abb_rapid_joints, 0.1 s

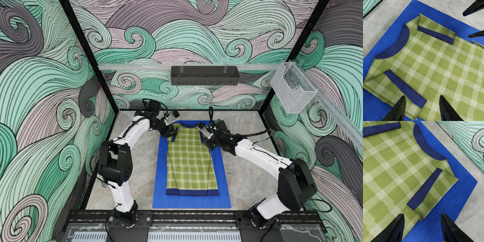R joints 33 90 64 -22 5 -19, 369 -83 169, 62 28 -73, 66 -70 29, 49. L joints -14 106 90 -48 35 39, 402 103 188, 21 -64 -74, -89 -44 13, 45. Camera -135 57 899, 65 0 -76, 0 -100 0
T_ROB_R: MoveAbsJ [32.8,90.0,64.4,-22.2,5.1,-18.6], vmax, fine, tool0;
T_ROB_R: g_MoveTo 49.1;
T_ROB_L: MoveAbsJ [-13.9,106.2,90.0,-47.8,34.9,38.6], vmax, fine, tool0;
T_ROB_L: g_MoveTo 45.3;

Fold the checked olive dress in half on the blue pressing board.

T_ROB_R: MoveAbsJ [26.0,98.6,75.1,-19.7,-8.7,-28.1], vmax, fine, tool0;
T_ROB_R: g_MoveTo 48.1;
T_ROB_L: MoveAbsJ [-12.4,115.0,101.5,-50.6,38.7,45.6], vmax, fine, tool0;
